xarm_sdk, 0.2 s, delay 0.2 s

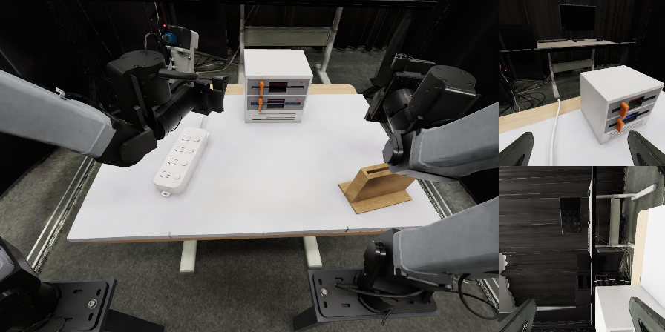R 378 -383 205, 98 -20 -1, -1 1 -100, 91. L 393 17 202, 92 -39 -8, -39 -92 1, 91. Camera -70 -50 465, 63 -5 -78, -5 -100 2
right.set_servo_cartesian([377.7, -383.4, 204.6, -90.6, 0.7, -101.4])
right.set_gripper_position(840)
left.set_servo_cartesian([392.5, 16.5, 201.8, 176.0, -85.5, -19.1])
left.set_gripper_position(838)

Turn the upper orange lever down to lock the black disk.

right.set_servo_cartesian([377.8, -383.4, 204.7, -90.6, 0.7, -101.4])
right.set_gripper_position(850)
left.set_servo_cartesian([394.4, 26.8, 202.3, 176.5, -85.5, -17.8])
left.set_gripper_position(850)
